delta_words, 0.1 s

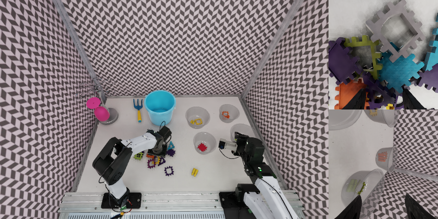R 391 736 381, 7 48 87, 3 -88 48, 63. L -46 866 347, 2 99 10, 98 -1 -18, 54. Camera 892, -1 78 63, 100 1 0

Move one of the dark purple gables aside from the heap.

R right 0 tipaway 0 open 1 L left 1 near 1 tipaway 0 close 37
